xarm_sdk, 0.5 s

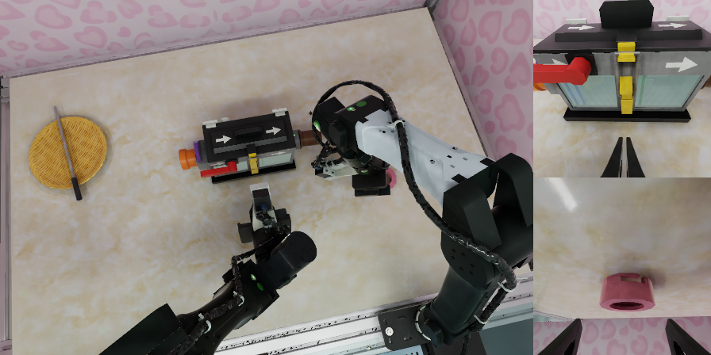R 310 -283 53, -15 -49 -86, 96 -27 -1, 75. L 318 -17 65, 94 -2 -35, -3 -100 0, 3. Camera 156 3 767, 27 -6 -96, -21 -98 0
right.set_servo_cartesian([310.4, -283.2, 52.9, -179.2, 31.1, 74.5])
right.set_gripper_position(680)
left.set_servo_cartesian([318.5, -16.6, 65.1, -179.6, -69.7, -1.8])
left.set_gripper_position(31)

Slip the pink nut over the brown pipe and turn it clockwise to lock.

right.set_servo_cartesian([310.4, -296.9, 31.2, -180.0, 29.9, 73.7])
right.set_gripper_position(685)
left.set_gripper_position(28)
